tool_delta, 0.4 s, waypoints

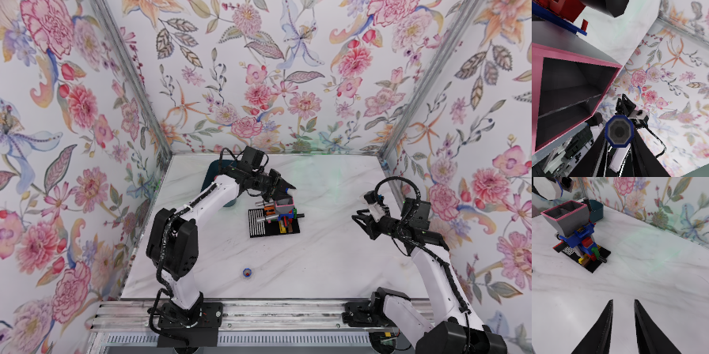R 327 695 395, -52 57 64, 78 0 63, 27. L 91 640 460, 88 47 5, 37 -74 57, 29. Camera 882, 1 77 63, 100 -1 0

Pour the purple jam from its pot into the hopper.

R500500500500500500501 L455492491507514542471
